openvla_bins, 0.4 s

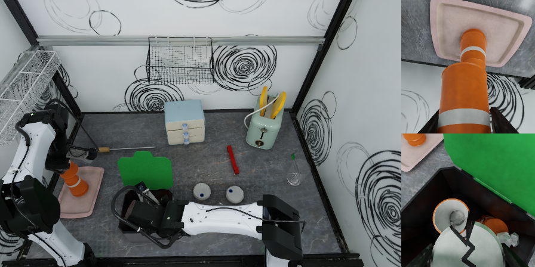R -163 259 767, -38 11 92, 80 -46 39, 74. L -492 108 818, -33 60 72, 18 79 -58, 54. Camera 895, 1 -63 -77

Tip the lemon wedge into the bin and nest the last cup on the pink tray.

128 129 128 128 128 128 169 128 128 129 128 127 127 85
